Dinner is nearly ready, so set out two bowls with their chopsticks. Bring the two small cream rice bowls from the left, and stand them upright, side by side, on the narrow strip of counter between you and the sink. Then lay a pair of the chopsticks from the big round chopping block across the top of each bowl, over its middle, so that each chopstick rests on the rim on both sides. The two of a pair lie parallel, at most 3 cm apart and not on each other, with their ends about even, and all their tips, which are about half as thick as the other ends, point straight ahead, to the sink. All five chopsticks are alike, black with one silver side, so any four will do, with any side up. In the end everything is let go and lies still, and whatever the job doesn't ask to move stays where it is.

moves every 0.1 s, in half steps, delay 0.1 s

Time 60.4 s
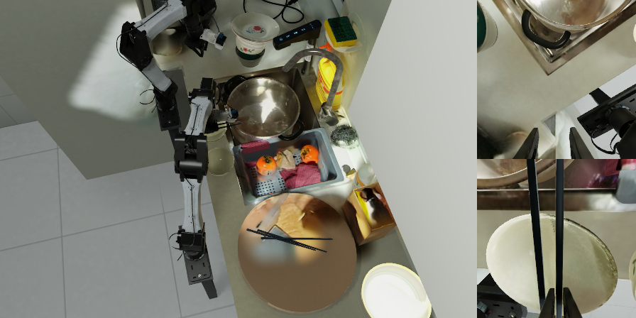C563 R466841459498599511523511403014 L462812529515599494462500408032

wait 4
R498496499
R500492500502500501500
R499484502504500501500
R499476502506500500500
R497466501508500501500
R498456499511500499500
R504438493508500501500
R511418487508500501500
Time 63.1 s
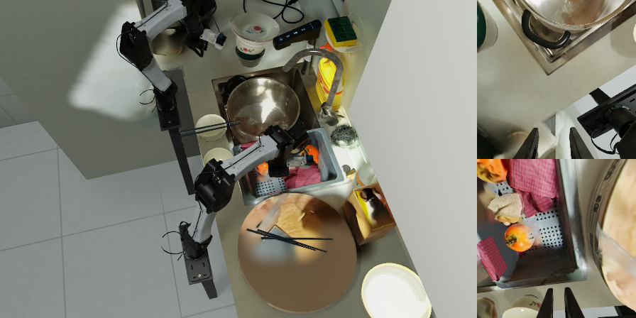C563 R530826403505600505502505400014 L462812529515599494462500408032

R581484356496492492500
R575486356496492492500
R575488358496492494500
R570490372496492494500
R566492383497490495500
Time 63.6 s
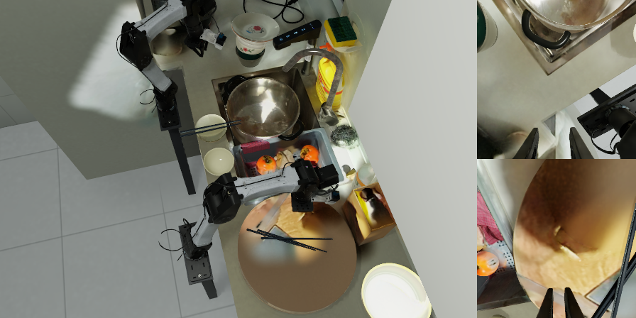C563 R547826372507600501496502400014 L462812529515599494462500408032

R551496405499488497500
R541494421499488497500
R529492444501488496500
R521490461501488496500
R513490481503490497500
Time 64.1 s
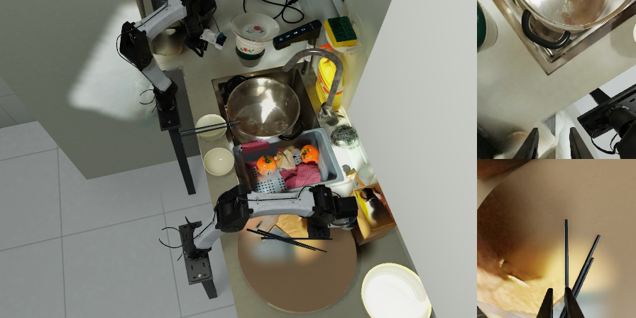C563 R557827353508600499496499400014 L462812529515599494462500408032

R510488495503490497500
R505490504503492497500
R503490505503494497500
R503490503503494497500
R505490504503496497500
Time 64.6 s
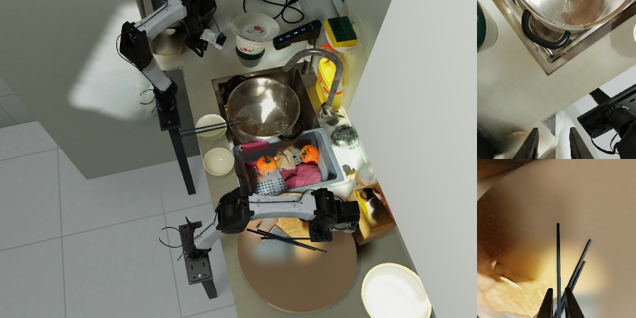C563 R558827351508600499498499400014 L462812529515599494462500408032

R505490504503496497500
R504490506503496497500
R503490505503496497500
R504490506503496497500
R505490504
R503490505
R503490505503496497500
R505490504503496497500
R504490506503496497500
R503490505
R503490505503496497500
R503490503
R505490504
R505490504
R504490506503496497500
R503490505503496497500
R503490503
R503490505
R505490504503496497500
R503500503504496501511
R503512503503496503511
R501530503503498509506
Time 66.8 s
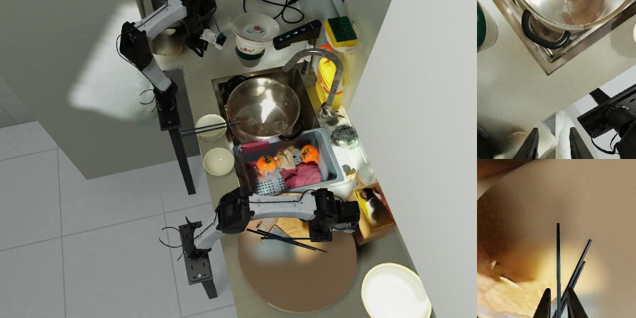C563 R558827351508600499498499400021 L462812529515599494462500408032

R501542503502498513500
R499548502504498514500
R499546502504498514500
R499534502503498509500
R499526502504498508500
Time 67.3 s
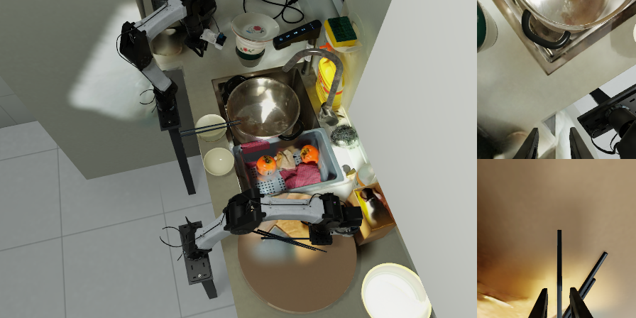C563 R557837351497600498499498400024 L462812529515599494462500408032

R499514502504498506500
R501508503
hold
hold
hold
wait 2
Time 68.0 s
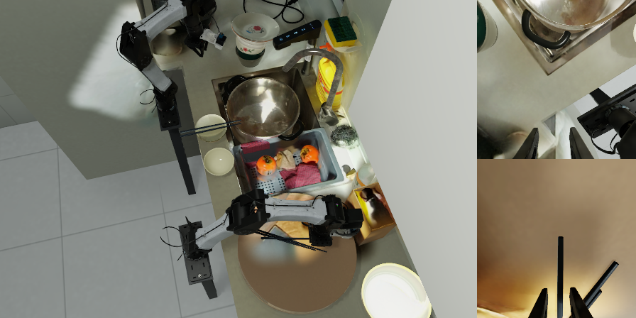C563 R557840351494600498499498400024 L462812529515599494462500408032

hold
hold
hold
hold
R502500501500500500495
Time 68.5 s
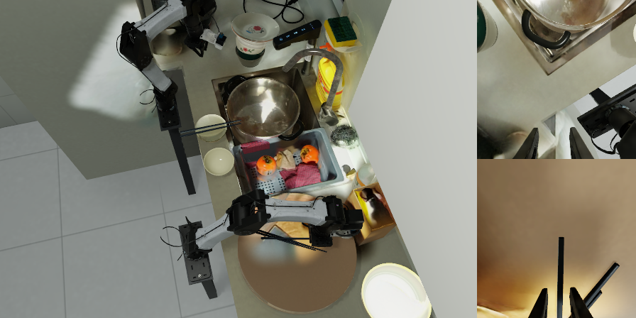C563 R557840351494600499500499400024 L462812529515599494462500408032

R502500501500502500495
R501500498498502499494
R501500498498500499494
R499500497498502499494
R498502499498502499494
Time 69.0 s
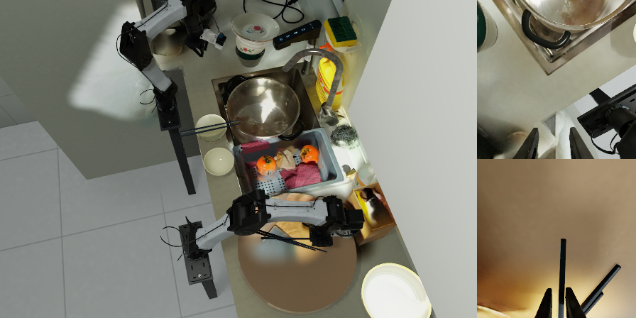C563 R557840351494600500500500400015 L462812529515599494462500408032

R498500499498502499495
R498500499498502499495
R496500499498502499495
R496500499498502499495
R496500499498502499495
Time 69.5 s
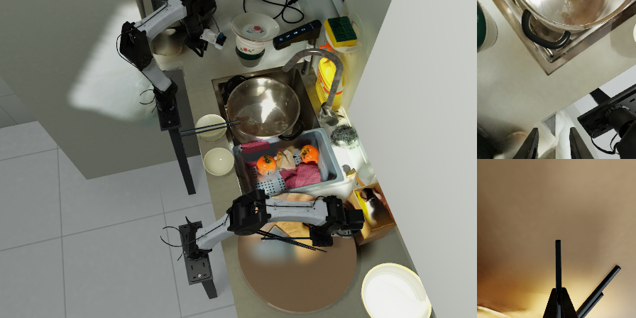C563 R557840351494600500500500400005 L462812529515599494462500408032

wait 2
R496496499498500499507
R499492497499500497500
R496480499499500496500
R494468498500500494500
R490446505500500494500
R484426509
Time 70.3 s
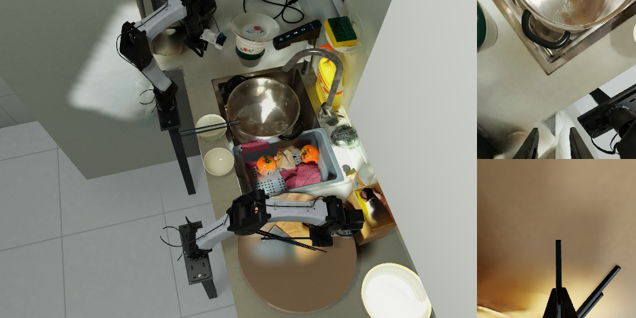C563 R557840351494600500500500400005 L462812529515599494462500408032

R469406536500500494500
R460390558499500489500
R438396597502496488500
R422410621504494489500
R401438634504494493500
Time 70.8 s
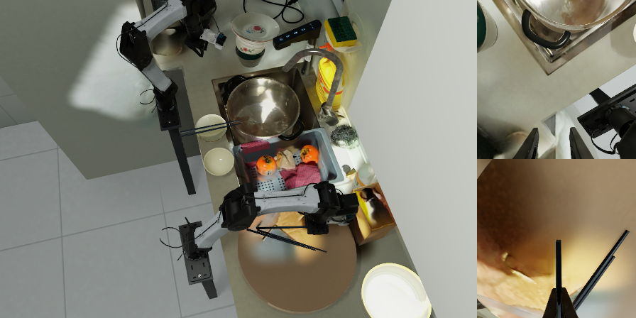C563 R552829361498600500502500400005 L462812529515599494462500408032

R394460635506494496500
R392474635508496496500
R396478634509498492500
R397482632512500489500
R394486629512500489500
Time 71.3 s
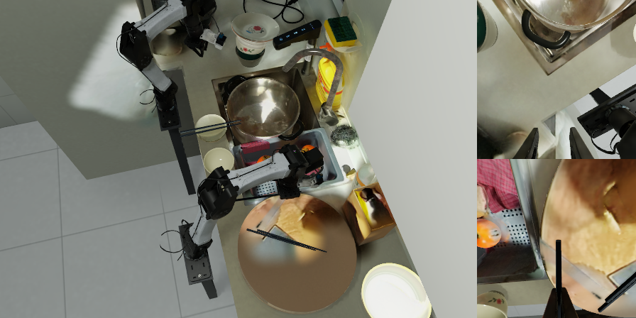C563 R530826389498600500514500401005 L462812529515599494462500408032

R391494626514500490500
R389498623514500490500
R386504616515502492500
R384504613515502492500
R393504599515504492500
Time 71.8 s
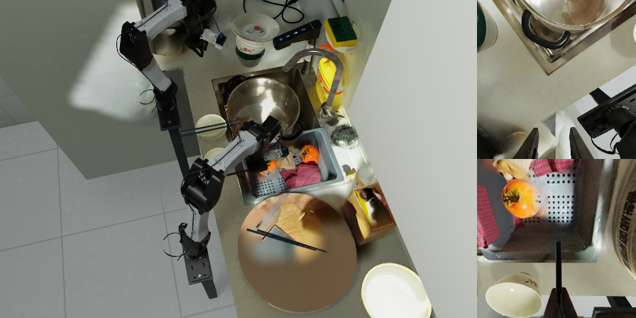C563 R506831414500600503523503403005 L462812529515599494462500408032

R401504589515506494500
R420504570510508495500
R435508556508508496500
R453510539503510497500
R467508529501508498500
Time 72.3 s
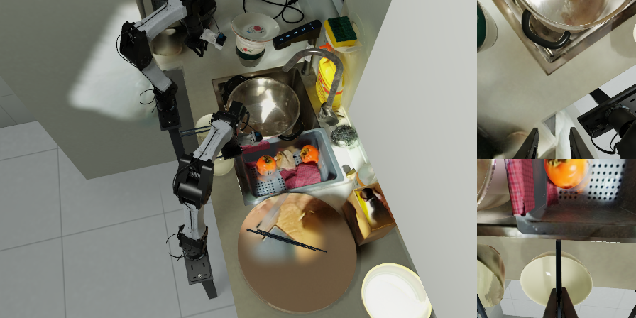C563 R486834429501600508525508404005 L462812529515599494462500408032

R484502516501508498500
R495494509501506496500
R500490506503504497500
R500490506
R500490506
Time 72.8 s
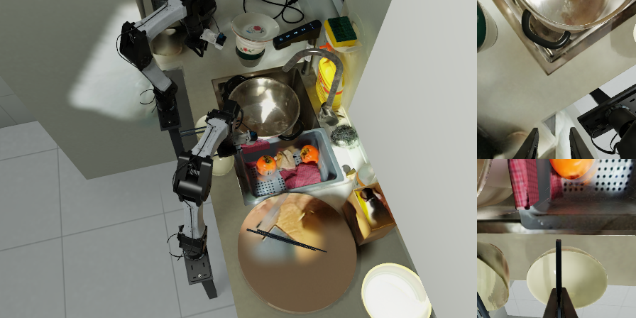C563 R483836431501600508522507403005 L462812529515599494462500408032

R501490504
R501488504
R501490504
R501490504
R501488504
R499490504
R501490504
R501490504
R501490504
R499490504
R499490504
R501490504
R501490504
R499490504
R501490504
R501490504
R501490504
R499490504
R501490504
R499490504
R501490504
R501490504
R508490507
R516490509
R530498512501500496500
R539508515499500497500
R543522510494498498500
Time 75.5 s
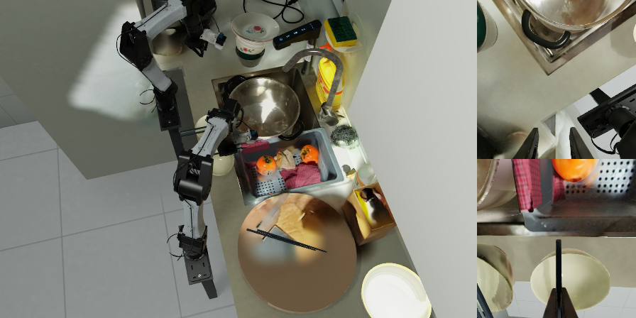C563 R484836433501600508522508403005 L462812529515599494462500408032

R539530509492498499500
R526528504491496501500
R514522503493496502500
R509510503
R508502503498496499500
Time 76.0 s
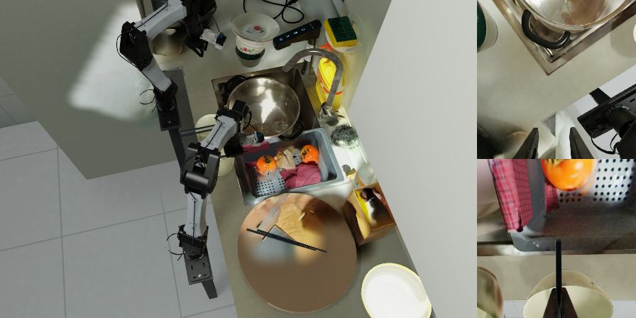C563 R489843433500600501521501402005 L462812529515599494462500408032

R507498504
R507496504
R507494504
R507494504
R507494504
R508494503
R508494503
R508494503
R508494503
R507494504
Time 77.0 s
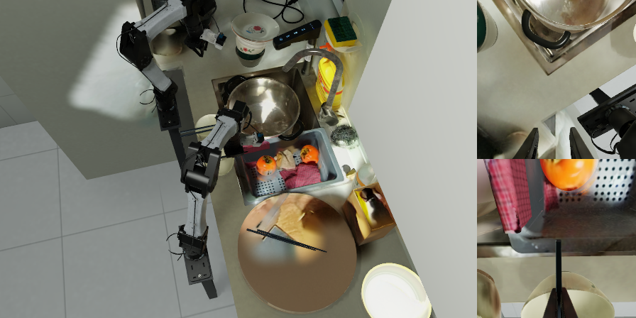C563 R489844433499600501522501402005 L462812529515599494462500408032

R506494502
R504496499
hold
hold
hold
R501498498498500499519
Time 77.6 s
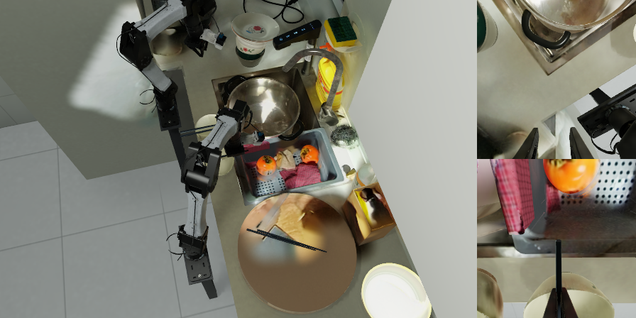C563 R489843434500600501522501403005 L462812529515599494462500408032

R501498498498500499519
R501500498498500499512
hold
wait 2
R499498497
R498494499502500501500
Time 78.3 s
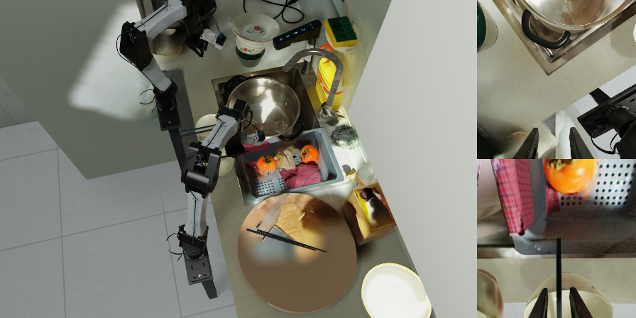C563 R490843434501600501522501403024 L462812529515599494462500408032

R499486502504500499500
R499480502507500498500
R499470502509500497500
R498458499509500497500
R499438496509500497500
R499420489508500496500
R515404473510504495500
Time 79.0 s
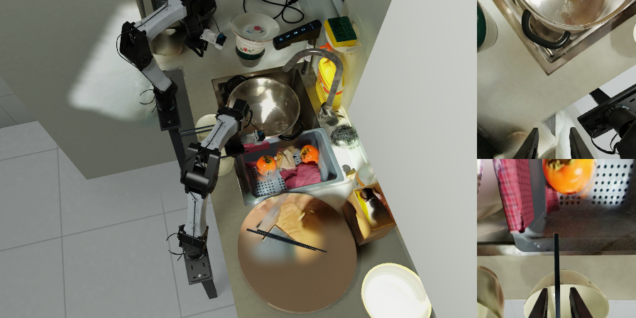C563 R490840433501600502522501403024 L462812529515599494462500408032

R528396454511510493500
R551408418512520489500
R566420396516526484500
R574448366515532482500
R576474354511534480500
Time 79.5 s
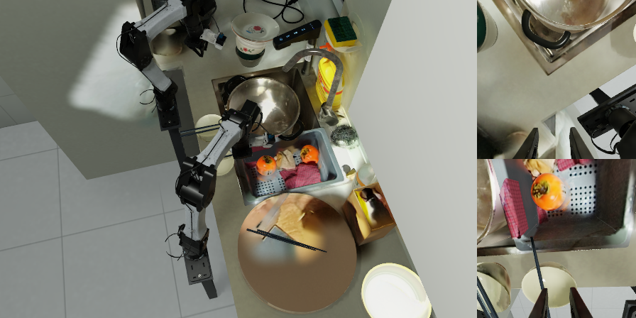C563 R499825421507599508510508401024 L462812529515599494462500408032

R564490351511534480500
R552496351511532478500
R528498347511530478500
R511496348510528476500
R495498363508524477500
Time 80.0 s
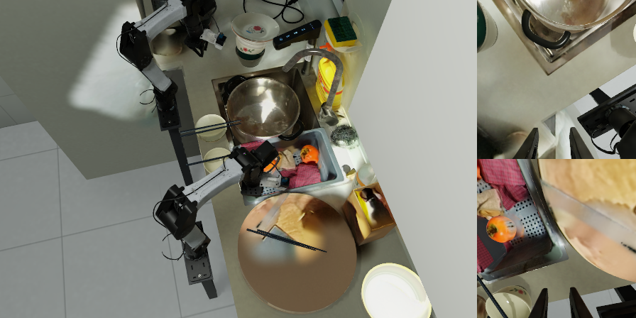C563 R510824387518598508483511402024 L462812529515599494462500408032

R485502379507520479500
R482504403505512485500
R480508420504504489500
R484506448503496492500
R484508465504492495500
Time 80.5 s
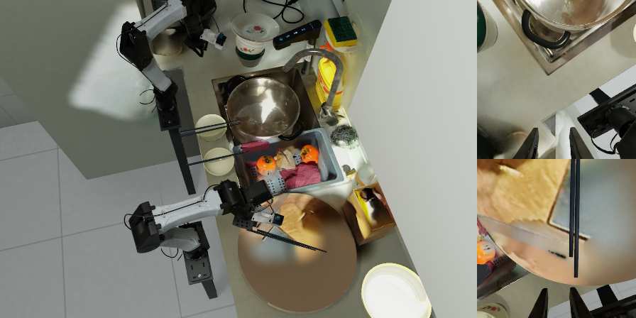C563 R507823361529596505468515407024 L462812529515599494462500408032

R487506487503490497500
R492506499505492497500
R493504508505492497500
R495504509505494497500
R495504509505496497500
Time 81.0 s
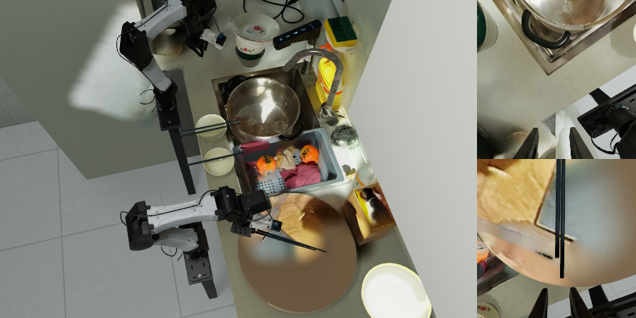C563 R506824358529595505470514406024 L462812529515599494462500408032

R495504509505498497500
R495504509505498497500
R495504509505498497500
R496504507505498497500
R496504507505498497500
R496504507505498497500
R495504509505498497500
R495504509505498497500
R495504509505498497500
R496504507505498497500
R496504507505498497500
R497502508505498497500
R499502508
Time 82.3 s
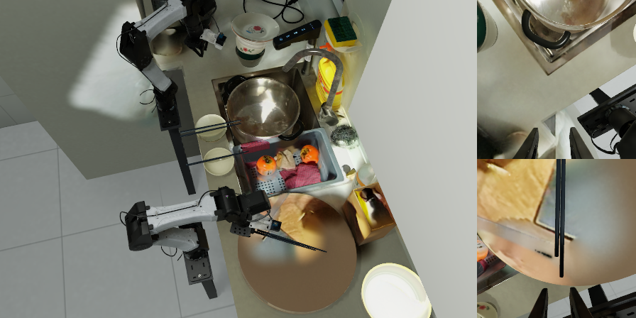C563 R505824358529596506471514406024 L462812529515599494462500408033

R499502508
R500502506
R500502506
R500502506
R500502506
R500502506
R500502506
R503500505
R503498503
R505498504
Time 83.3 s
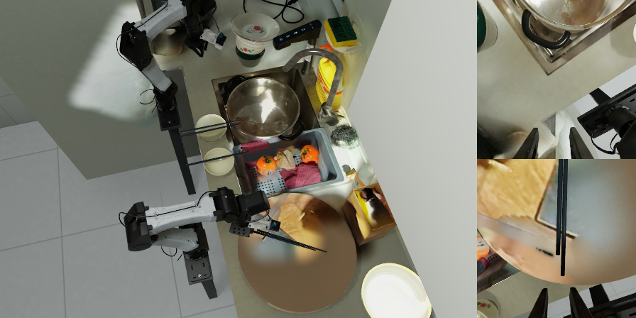C563 R505824358529595507471516406024 L462812529515599494462500408033

R503498503
R505510504499500504500
R507522504498500512500
R507542504494500525500
R507556504491500533500
R503560505491500535500
R501554504491500533500
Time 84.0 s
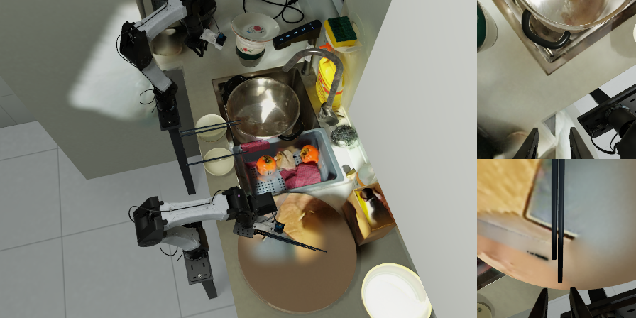C563 R505832358514599504470508405024 L462812529515599494462500408033

R499540502494500525500
R497534501495500522500
R499520502496502513500
R501510503497502508500
R501504503
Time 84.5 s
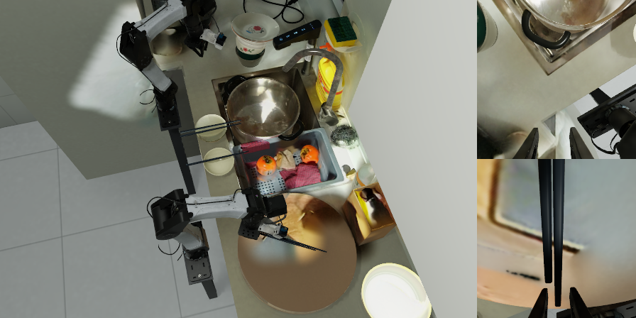C563 R504840358499600500469499405024 L462812529515599494462500408033

hold
hold
hold
hold
hold
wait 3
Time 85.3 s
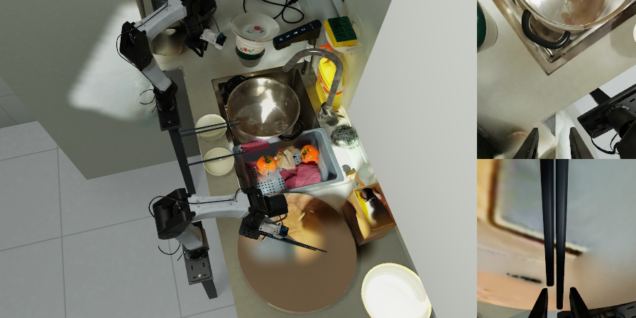C563 R505840359498600499469499405024 L462812529515599494462500408033

hold
hold
R501500498500498500495
R501500498500498500495
R501500498500498500490
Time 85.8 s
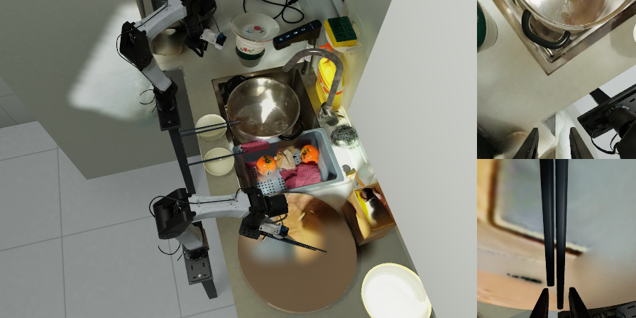C563 R505840359497600499469499405021 L462812529515599494462500408033

R499500497500500500490
R499500497500500500492
R499500497500500500495
R499500497500500500495
R499500497500500500495
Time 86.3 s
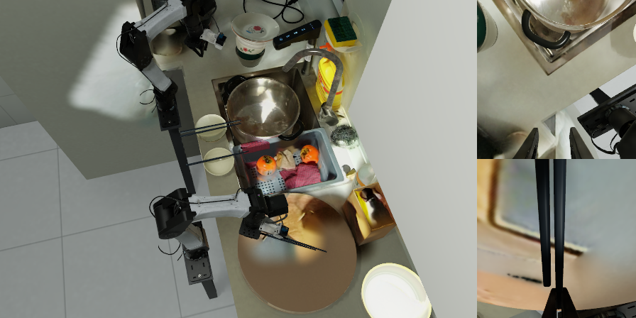C563 R505840359497600500469499405006 L462812529515599494462500408033

R499500497500498500495
R498500499500498500495
R498500499500498500505
R500494500501498498500
R502490501502498494500
R502478501502498488500
R502468501503498484500
R498452499503498486500
R495446496503500492500
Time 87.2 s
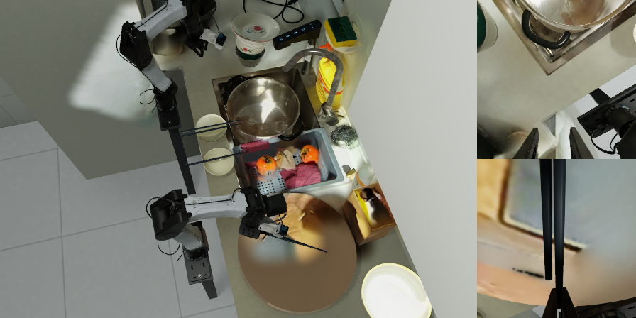C563 R505839359501600500469501405006 L462812529515599494462500408033

R499444497
R501444498
R500456500501498498500
R498466499501498496500
R496480501
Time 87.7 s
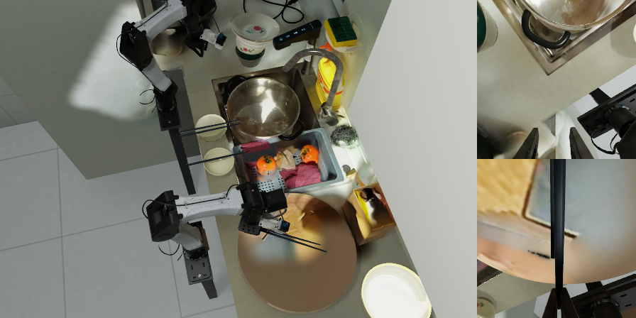C563 R506829359504600501469503405006 L462812529515599494462500408033

R496486501
R500486500
R502486501
R504486501
R504486501502498494500
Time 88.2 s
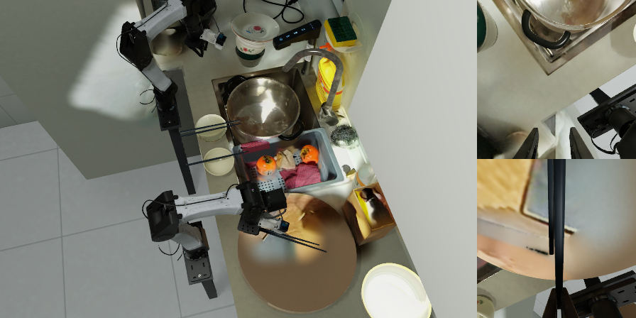C563 R505828359503600501469502405006 L462812529515599494462500408033

R504488501502498494500
R504488501502498494500
R504488501
R504488501502498494500
R504488501502498494500
R504488501502498494500
R504488501
R504490501
R502492501
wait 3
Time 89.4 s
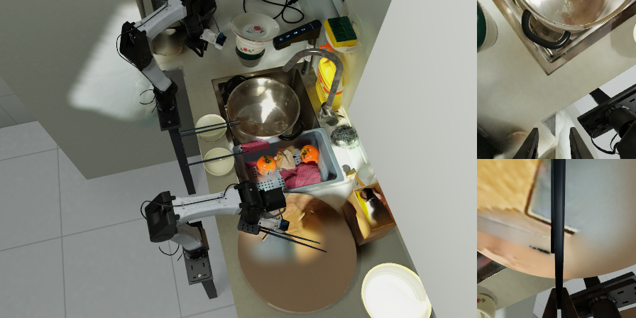C563 R505827359505600502470503405006 L462812529515599494462500408033

R501498515
R501498528
R502498551500498500500
R500498570499498502500
R496500596499494504500
R491500611499492504500
R474500628499488504500
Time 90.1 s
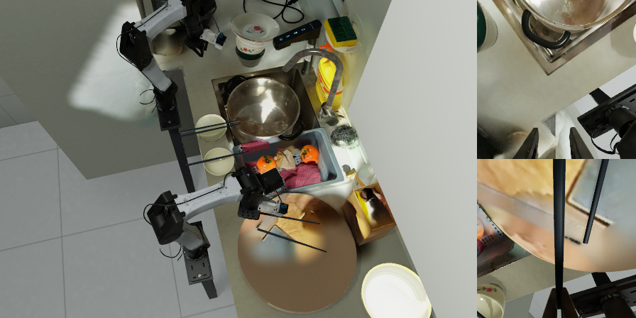C563 R505825373506600503479505402006 L462812529515599494462500408033

R461500637499486504500
R436500637499484504500
R417502630499484504500
R391506607499484504500
R374508589499484504500
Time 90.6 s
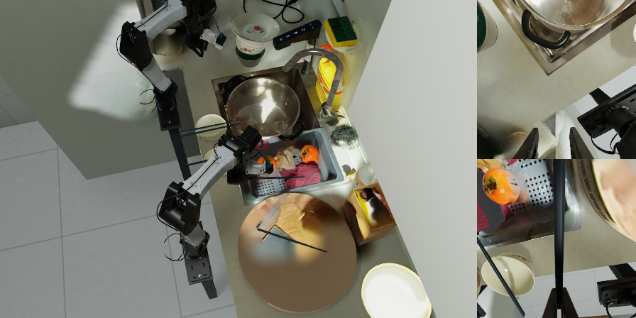C563 R492823402503600506501506400006 L462812529515599494462500408033

R360514572499484504500
R356518566501484504500
R366536561501488504500
R377550558503490503500
R410568548
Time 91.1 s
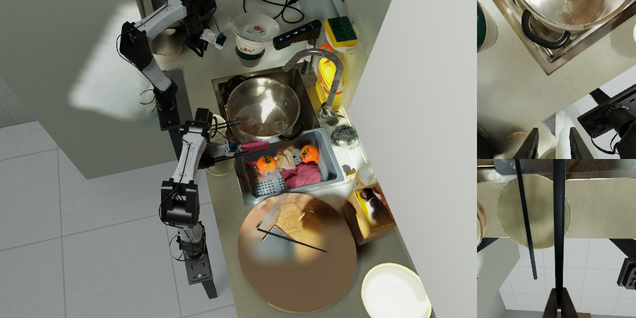C563 R465824415500600507522506403006 L462812529515599494462500408033

R433582537501504503500
R465586516497508501500
R483580507496508501500
R492564499492508499500
R495554496488506498500
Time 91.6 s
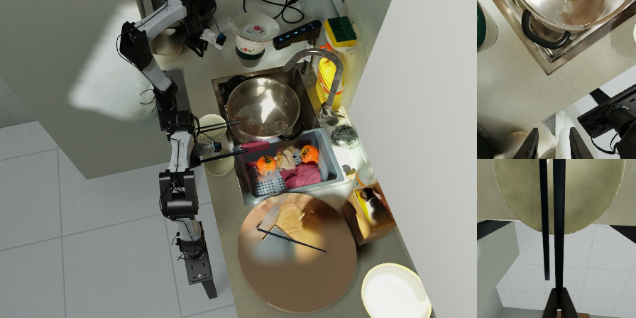C563 R451836420499600507525507403006 L462812529515599494462500408033

R496548492485504499500
R498546487485504499500
R498538487488504498500
R500534487490504499500
R499532485490504499500
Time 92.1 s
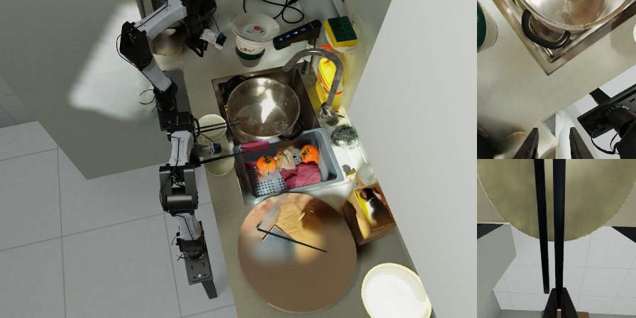C563 R451840421499600504524504403006 L462812529515599494462500408033

R499532485490504499500
R499530485490504499500
R499528485490502499500
R501528485490502499500
R499526485490502499500
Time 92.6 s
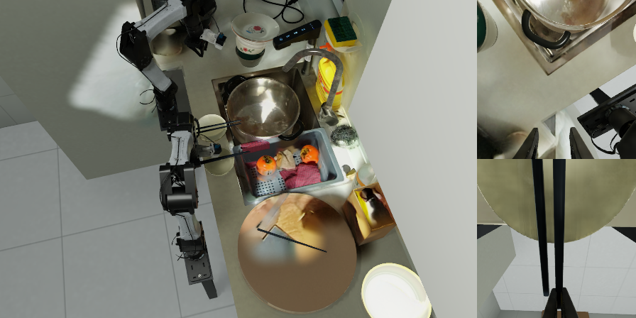C563 R451841421499600503524503403006 L462812529515599494462500408033

R501526485490502499500
R500526487492502499500
R500526487492502499500
R498526487492502499500
R499526485492504499500
R501526485490504499500
R499524485490502499500
R499524485492502499500
R499524485492502499500
R499524485492502499500
R499524485492502499500
R499524485492502499500
R501524485492502499500
R499520489492502497500
R500514494
R499508497
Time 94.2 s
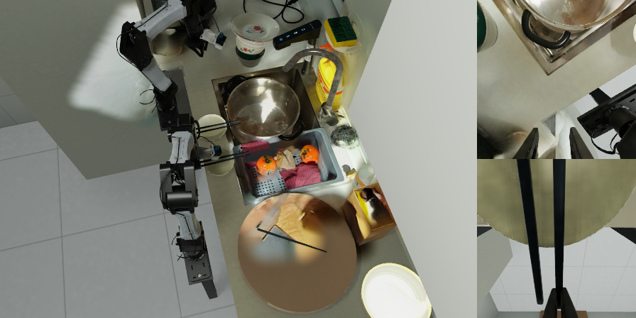C563 R451843419499600500524500403006 L462812529515599494462500408033

R501508498
R501508496
R501508496
R501508496
R501508496
R501508496496502499514
R501506496496502499507
R501504496
R501502498
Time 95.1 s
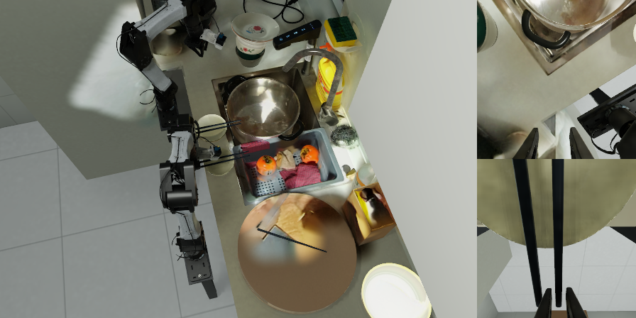C563 R451844419499600499523499403015 L462812529515599494462500408033

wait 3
R503498499501500498500
R502494501503500499500
R502486501506500500500
R503480503509500499500
R501468503513500500500
R503458503515500501500
R503444497511500499500
R506434489
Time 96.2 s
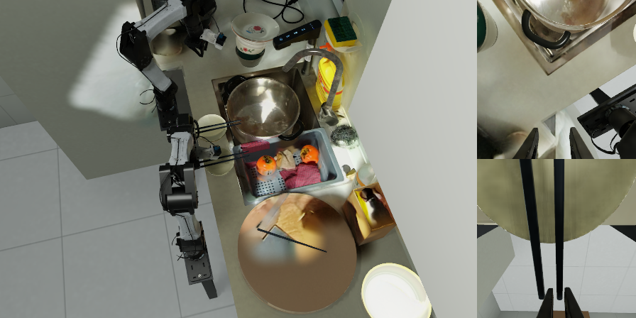C563 R450841420499600503523503403013 L462812529515599494462500408033

R513414487500500500500
R522394490
R552384488
R583388479498498499500
R619416466
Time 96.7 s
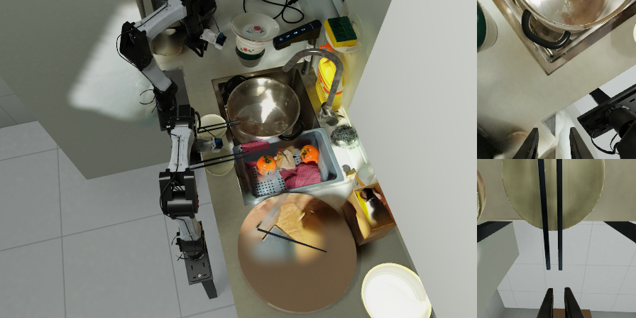C563 R455827420499600504521504402013 L462812529515599494462500408033

R636444459494492500500
R635472429492490499500
R626480411494486500500
R598484396496482501500
R576484384496482499500
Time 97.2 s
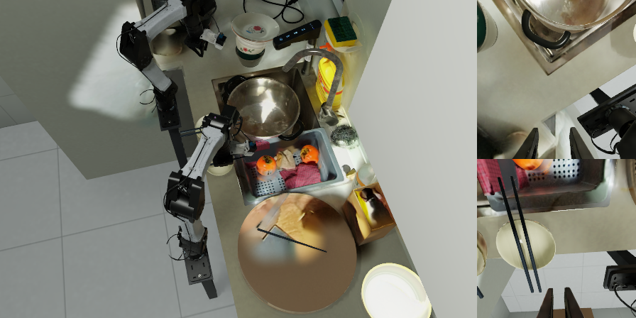C563 R483820411499600500515500401013 L462812529515599494462500408033

R549484390498480499500
R537486403499482497500
R524488422501484498500
R517490436501486498500
R507490460501488498500
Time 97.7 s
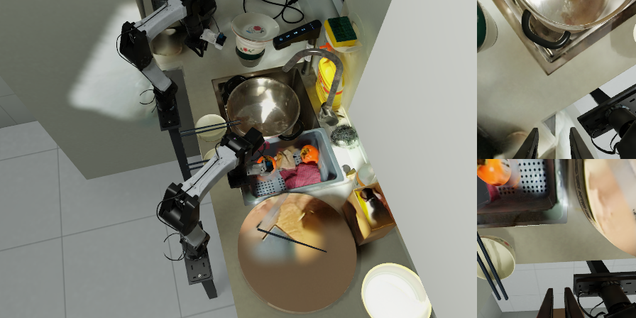C563 R494819392499600499518499402013 L462812529515599494462500408033

R501492477501488498500
R497492489501490498500
R497492489501494498500
R499492491
R499492489
